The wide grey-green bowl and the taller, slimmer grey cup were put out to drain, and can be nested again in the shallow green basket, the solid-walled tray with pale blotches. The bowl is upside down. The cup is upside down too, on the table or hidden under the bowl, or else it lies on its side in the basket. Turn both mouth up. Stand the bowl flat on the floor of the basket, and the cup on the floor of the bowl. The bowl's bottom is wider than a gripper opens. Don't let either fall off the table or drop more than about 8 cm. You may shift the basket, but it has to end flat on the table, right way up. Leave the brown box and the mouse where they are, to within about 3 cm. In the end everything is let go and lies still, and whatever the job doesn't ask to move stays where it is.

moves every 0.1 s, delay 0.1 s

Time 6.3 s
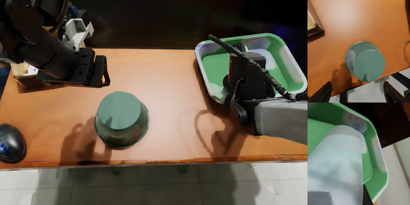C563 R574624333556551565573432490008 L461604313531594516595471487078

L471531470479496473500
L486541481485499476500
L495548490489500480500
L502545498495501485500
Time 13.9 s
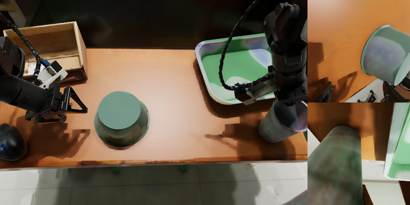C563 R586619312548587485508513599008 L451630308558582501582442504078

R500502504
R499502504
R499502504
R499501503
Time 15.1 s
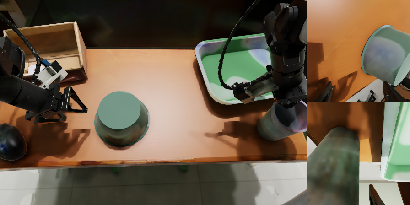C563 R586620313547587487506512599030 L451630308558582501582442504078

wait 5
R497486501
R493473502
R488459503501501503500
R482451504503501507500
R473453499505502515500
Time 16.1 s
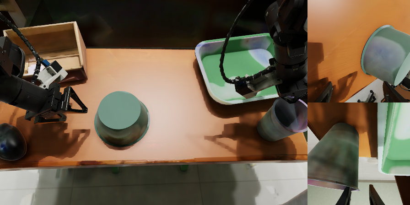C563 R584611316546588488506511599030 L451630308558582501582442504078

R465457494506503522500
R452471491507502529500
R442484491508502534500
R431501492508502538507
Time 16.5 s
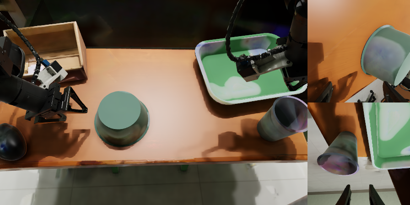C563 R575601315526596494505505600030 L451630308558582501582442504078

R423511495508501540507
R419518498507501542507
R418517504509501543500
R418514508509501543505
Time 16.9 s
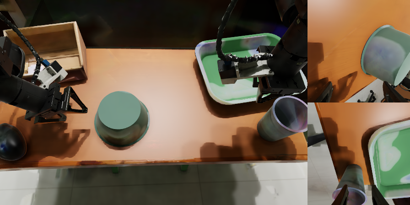C563 R555608310490599496504505600039 L451630308558582501582442504078

R417511510509501544500
R417509512508500544505
R418507512507499545500
R421507512506498543500
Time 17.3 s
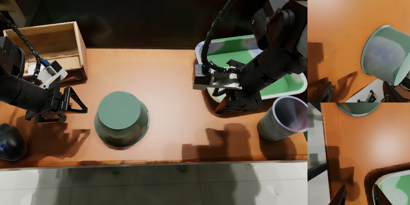C563 R533616309455589498501503600045 L451630308558582501582442504078

R425508512504498542500
R435515512502498537500
R444519511502498533500
R456519512503498528505
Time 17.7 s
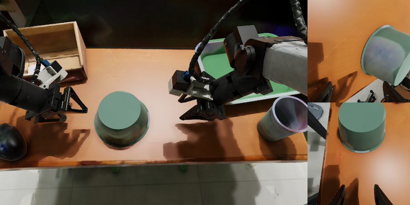C563 R515625308429571495497504600045 L451630308558582501582442504078

R463518512503498524505
R471512512504499520500
R476508510503499517500
R482499508503499513500
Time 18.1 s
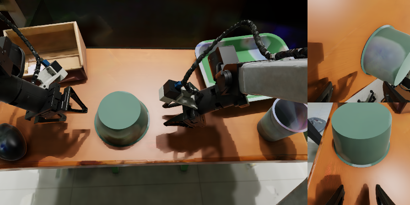C563 R508634309420559495496503600049 L451630308558582501582442504078

R486494507502499510500
R489491504501499508500
R490492502500499507500
R491493501499500506500
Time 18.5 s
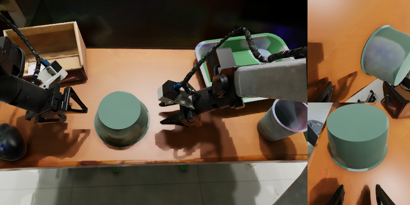C563 R507634311418557496495500600049 L451630308558582501582442504078

R491493500499500506500
R493495500499500505500
R496497499499500504500
R498499499
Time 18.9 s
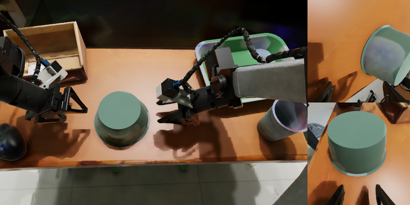C563 R505632312415553496495500600049 L451630308558582501582442504078

hold
hold
hold
hold
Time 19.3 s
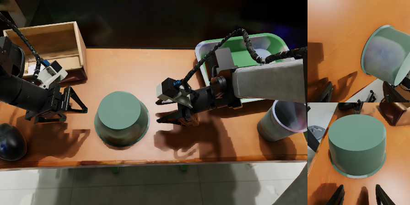C563 R504632311414551496496500600049 L451630308558582501582442504078

R496508499
R492516498
R490520498
R490518501
R491512505 L505504500
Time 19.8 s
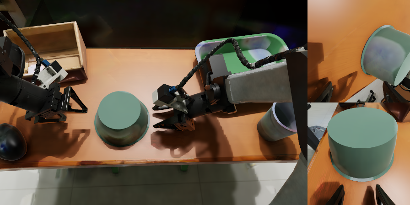C563 R502638309414551493494503600049 L451630308558582501582442504078

R492509507503501499500 L510507501
R495506506503501499500 L513510501
R498504506502501498500 L515512498
R501503505502501498500 L516511496
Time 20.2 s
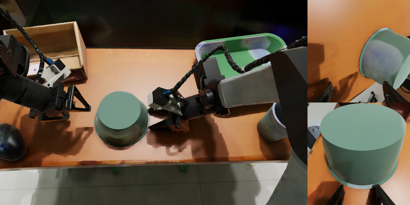C563 R499639309414550494494502600049 L454631309557582502582443502078

R502503504501501498500 L516508496
R502503504501501498500 L515505496
R502503504501501497500 L513502495
R502503503501501497500 L508501495
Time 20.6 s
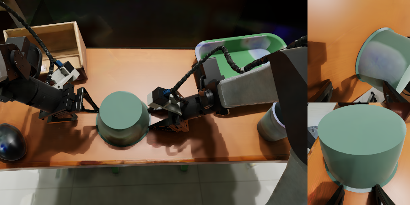C563 R499639310414550494494501600049 L458633309557582501582443503078

R502503503 L507501494
R502503503 L507500494
R502503503 L507500494
R501503503 L507500494
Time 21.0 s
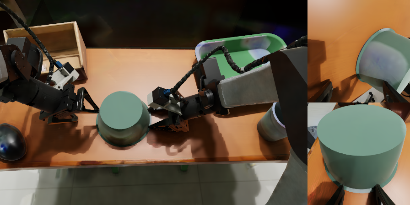C563 R499639310414550494494501600049 L458633309557582501582443505078

R502503503 L507500494
R502503503 L507500495
R502503503 L507500496
R502503503 L507500495
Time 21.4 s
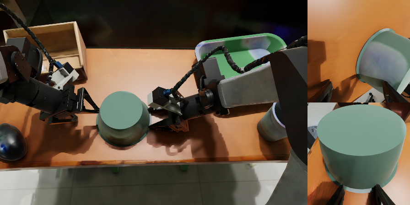C563 R499639310414550494494501600049 L458633309556582502582443505078

R502503503 L507499495
R502503503 L508498495
R502503503 L509496495500501497500
R502503503 L510493495500501496500
R501503503 L512490496500502495500
R501503503 L514487496500502493500
R501503503 L516484496500502492500
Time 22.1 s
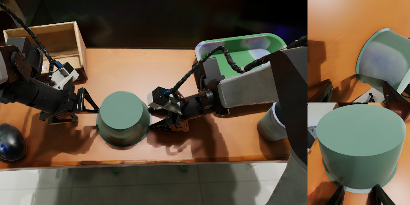C563 R499639310414550495494501600049 L458633309556583502582444505078

R501503502 L519481497501501491500
R501503502 L521477498502501490500
R501503501 L523476499502501488500
R501503501 L524476500501501487500
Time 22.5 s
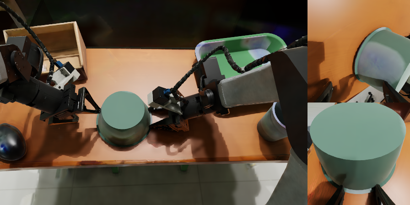C563 R499639310414550495495501600049 L460630308558582503581442505078

R501503501 L525477499500501487500
R500503501 L528477498500502484500
R500503500 L530477498501502481500
R500503500 L531479497501502479500
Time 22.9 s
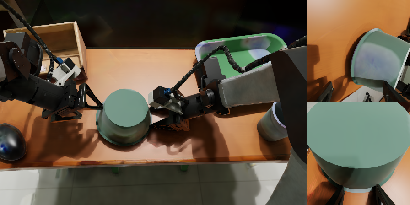C563 R500639310414550495495501600050 L463627309563577504577437505078

R499503500 L532481497500503479500
R499503500 L532483496500503479500
R499503500 L530487495499503481500
R499503499 L526492494499502484500
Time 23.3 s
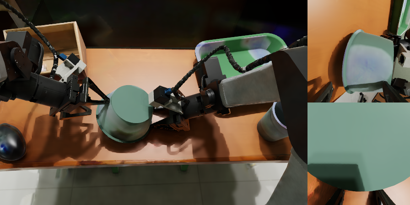C563 R500639311414550496495501600050 L470621310576565505565424502078

R499503499 L521496494498501486500
R499503499 L515500494497501490500
R499503499 L511502494497501493500
R499503499 L507504494497501495500
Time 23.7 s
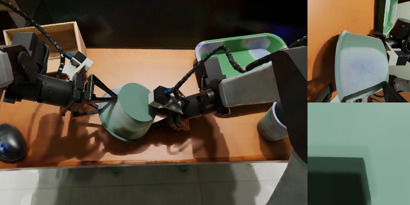C563 R500639311414550496495501600050 L475619310583556505556417500078

R499503499 L504505494496500497500
R499503499 L503504495496500496500
R499503499 L502503495497500495500
R499502499 L501502496497501493510
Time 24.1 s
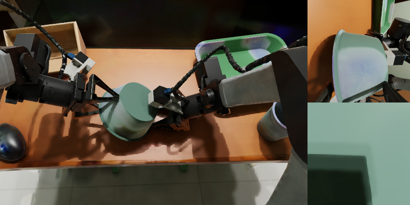C563 R500639311414551496495500600050 L476618310584553505553415501078

R500502499 L500501496497501493510
R500502499 L500499497498501492511
R501502499 L499497498499500493506
R501502499 L498496499500500494500
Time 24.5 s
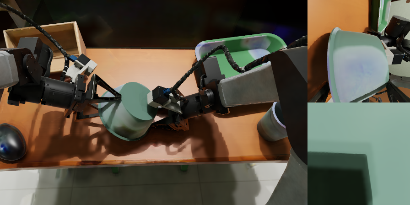C563 R499639311414551495495500600050 L477619309587549502549413502092

R502502499 L498495500500499495500
R502502499 L498496500500499495500
R502502499 L498496500500499496500
R501502499 L498497500500499496500
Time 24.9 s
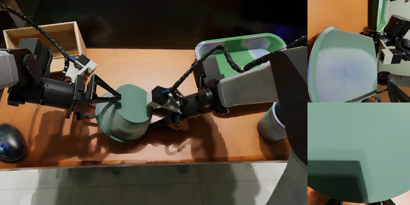C563 R499639311414551495495500600050 L477619309588548502548412501092

R501502499 L498497500499499496500
R501502499 L499498500499499497500
R501502499
R501502499
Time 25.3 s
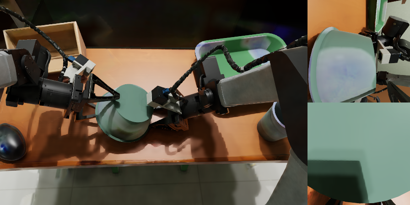C563 R499639311414551495495500600050 L476618309589546503546411502092

R501502499
R501502499
R501502499
R501502499 L499501500499500504500
R501502499 L499502501498500507500
R501502499 L498503502497500510500
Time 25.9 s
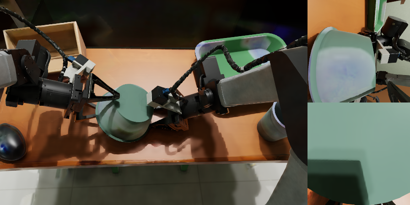C563 R499639311414551495495500600050 L476618309589546503545411503092

R501502499 L497503504496500513500
R501502499 L497502506497500515500
R501502499 L497502506497500516500
R502502499 L497503504497500515500
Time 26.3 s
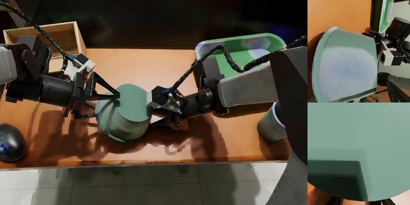C563 R499639311414551495495500600050 L476619310585553501553416507092

R501502499 L496502504498499514500
R501502499 L496501504499499511500
R501502499 L497500503500499509500
R501502499 L498498504501500507500
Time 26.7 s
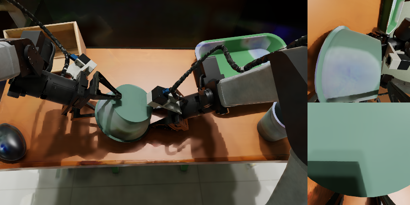C563 R499639311414551495495500600050 L475620310580560499559420510092

R501502499 L498497504502500506500
R501502499 L499496504502500505472
R501502499 L499496504502500505472
R501502499 L500495504503500503485
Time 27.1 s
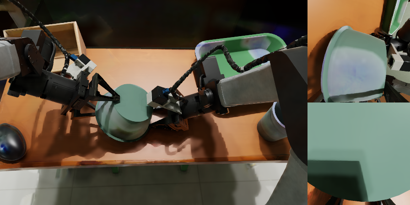C563 R499639311414551495495500600050 L475620310579562498562422511075

R501502499 L499496503503500502490
R501502499 L499497503502500501490
R501502499 L499498503502500500490
R501502499 L500498502
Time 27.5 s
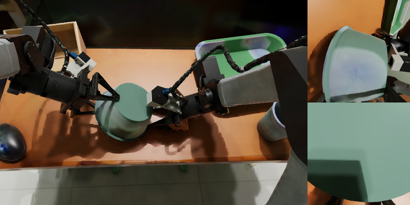C563 R499639311414551495495500600050 L475620310577564499564423509075

R501502499
R501502499
R501502499
R501502499
R501502499
R501502499
R501502499
R509490499 L499486499
R517479500 L498473499
R525467502495504498500 L498463500502502500490
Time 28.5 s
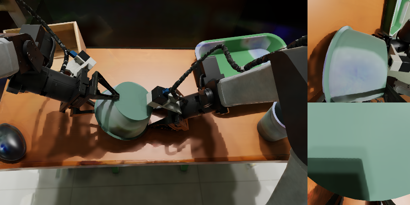C563 R500639310416554494494502600050 L475617311577564500564423508075

R527455506492507499500 L498460499504503501490
R524447510489511498500 L499471496508507504490
R521446510485513498500 L500482494512510506490
R519450507480516496500 L501492495518514509490
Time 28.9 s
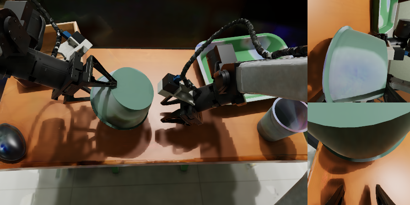C563 R509629312420560496505512599050 L474605312576565504565424497075

R519454507476518496500 L503497497523517511490
R516457506475520495500 L504499500527519513490
R514457507475521495500 L503502501529519514490
R511459507476523495500 L502505502530519514490
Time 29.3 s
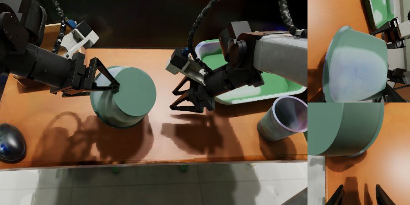C563 R515619315427568495524533591050 L477602311571570508568434467075

R509459509477524494500 L501507503531519515490
R508460509478526494500 L501506506532518515490
R507460511479526494500 L502504508533518515490
R506461510480527494500 L502503510534518515490
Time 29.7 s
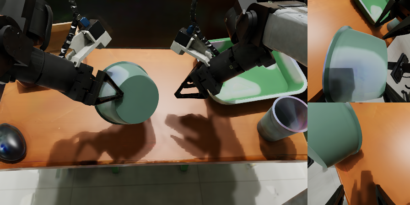C563 R518611318434575494548548573050 L479601310565574516565456438075

R506461511480528494500 L502503511534518516490
R504465510481529495500 L502502512535517516490
R502467510481529495500 L502501513535516516490
R499473509481529495500 L502499515536516516490
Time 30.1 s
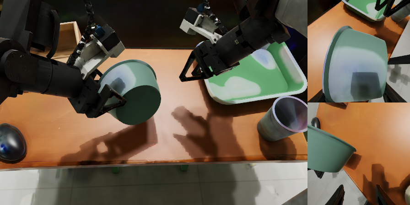C563 R522602321442581496570552549050 L481601309560575527554487417075

R495475510482529494500 L503498516537515516490
R492479509483529494500 L503497517538514516490
R491480509484529495500 L503496517538513516490
R491482509486528496500 L503493519539512516490
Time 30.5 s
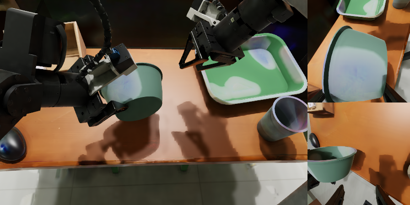C563 R521596322451587496585549519050 L483601309557572541538521410075

R491484510488527496500 L504491520540512516490
R491485509490523497500 L504489520540511516490
R492486509492520498500 L504488520541509516490
R493487509494517500500 L505486520542508516490
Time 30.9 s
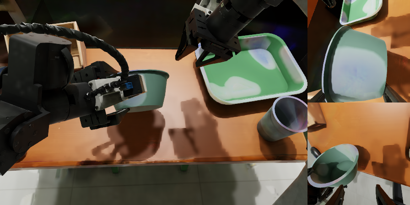C563 R519594324458591495591542494050 L485601309555564554519554418075

R493489508496514501500 L505484520542506515490
R493490507498509503500 L505481521542505514490
R493491507500505504500 L504478521542503513490
R493492507502503505500 L503476520540501511490
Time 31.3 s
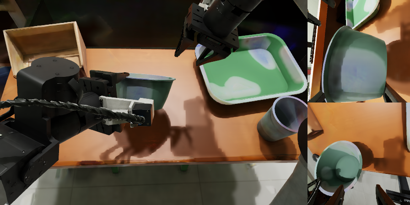C563 R519593324461592494591537483050 L488602310554552567500579439075

R493492507503502506500 L503474519537500509490
R493492507503502506500 L502473517533498507490
R493492507504501506500 L501474516529497505490
R494493507504500505500 L500478514525497504490
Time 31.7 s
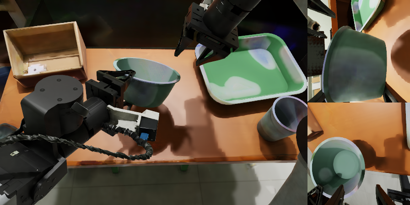C563 R519593324460592494590538481050 L490599312553537576489592463075

R496493506503500504500 L499483513522496503490
R498494504502500503500 L498486511516496501490
R500497502 L497486510512496499490
L496486509509495498490
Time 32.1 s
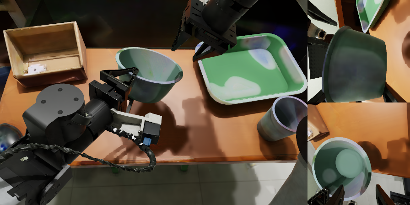C563 R517591326456590497589542482050 L491597313553530579485596475075

L496489508508495498490
R501501499 L496491508506495498490
R501501499 L496493507505496498490
R501501499 L497494506504496498490
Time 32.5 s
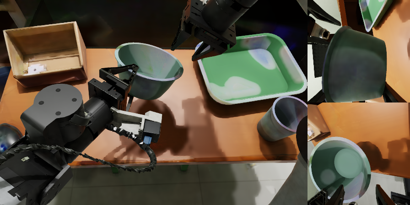C563 R517591326456590497589543482050 L491596314552527581485596477075

R501501499 L498494504504497498490
R501501499 L499494503503498498490
R501501499 L500495501
R501501499 L501497500
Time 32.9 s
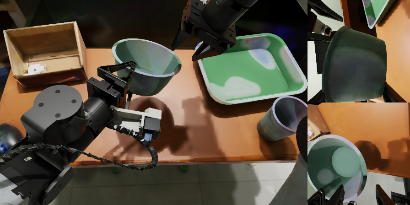C563 R517591326456590497589543482050 L490595315550523583487597480075

R501501499
R501501499
hold
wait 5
R498511499501500500500
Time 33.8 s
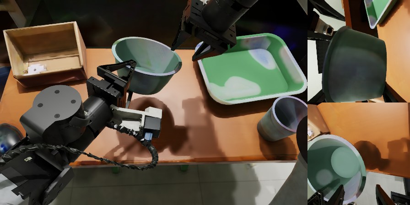C563 R517591325456590497589543482050 L490595315550523583488597481075

R496521499502501501500
R492525500503501501500
R488518506506501502500
R485508510508501503500
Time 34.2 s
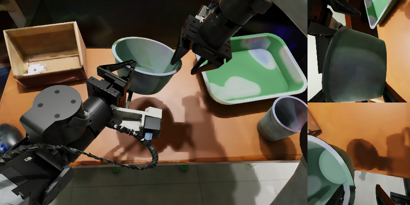C563 R518601323457590492589541479050 L490595315550523583488597481075

R484505509508501502500
R487499507507501502500
R491494505506501502500
R494491505505501502500
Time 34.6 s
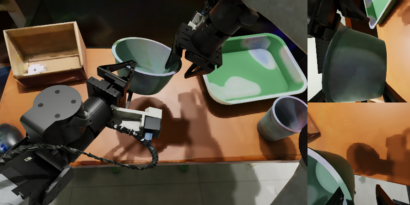C563 R515605324457590495589542480050 L490595315550523583488597480075

R495490503504501501500
R495491502504501501500
R495491502504501501500
R496492501504500501500
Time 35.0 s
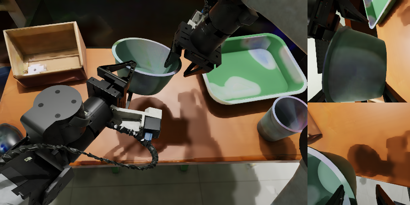C563 R514604325456590497588543481050 L490595315550524583487597480075

R497495501
R499499500500500500460
R500502500499500500460
R500502500499500500469
